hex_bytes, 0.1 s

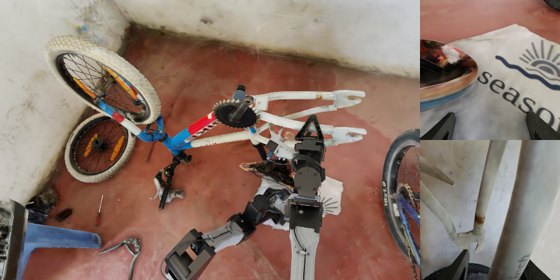R 98 702 374, 25 -14 96, -16 -98 -10, 55. L 11 1114 277, 72 53 45, 53 0 -85, 82. Camera 1128, -23 87 45, 97 25 0

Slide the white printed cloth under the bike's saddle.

8057FF7FF80380B7FD5FE82F82F76E8057F77FA195
